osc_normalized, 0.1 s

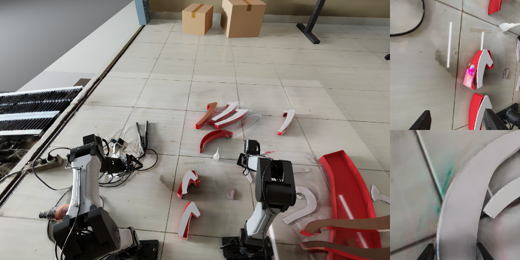R 388 -322 14, 48 -24 -84, -47 -88 -2, 42. L 265 223 203, 34 -53 -78, 0 -83 56, 53. Camera -119 -8 854, 67 -3 -74, -4 -100 1

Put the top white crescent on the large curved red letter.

[0.000, 0.000, 0.000, 0.000, 0.000, 0.000, 0.30, 0.000, 0.000, 0.000, 0.000, 0.000, 0.000, -0.14]
